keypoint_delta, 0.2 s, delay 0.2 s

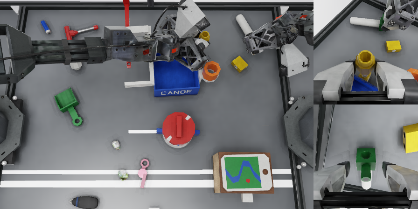R 301 785 432, -13 94 31, -92 0 -38, 54. L 119 693 391, 67 60 44, 55 0 -84, 28. Camera 821, -1 96 29, 100 1 0

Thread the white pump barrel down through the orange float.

R500514503505500501496500498 L499502500485500524515500477
